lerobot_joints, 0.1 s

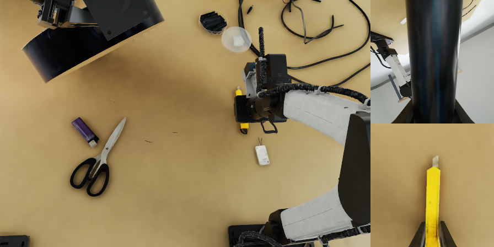R joints 4 95 45 -21 0 0, 325 -289 16, 33 2 -94, 6 -100 0, 18. L joints -24 100 116 -66 55 -105, 306 23 383, 1 -90 -44, 86 -22 46, 40. Camera -8 -16 712, 39 -15 -91, -5 -99 14
{"right_j1.pos": 3.8, "right_j2.pos": 94.7, "right_j3.pos": 44.9, "right_j4.pos": -21.0, "right_j5.pos": 0.2, "right_j6.pos": 0.3, "right_grip.pos": 19, "left_j1.pos": -24.0, "left_j2.pos": 100.5, "left_j3.pos": 116.2, "left_j4.pos": -65.8, "left_j5.pos": 54.7, "left_j6.pos": -104.8, "left_grip.pos": 42}

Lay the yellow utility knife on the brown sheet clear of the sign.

{"right_j1.pos": 3.8, "right_j2.pos": 94.8, "right_j3.pos": 44.9, "right_j4.pos": -20.9, "right_j5.pos": 0.2, "right_j6.pos": 0.3, "right_grip.pos": 0, "left_j1.pos": -24.2, "left_j2.pos": 100.8, "left_j3.pos": 115.8, "left_j4.pos": -65.3, "left_j5.pos": 54.8, "left_j6.pos": -105.2, "left_grip.pos": 0}
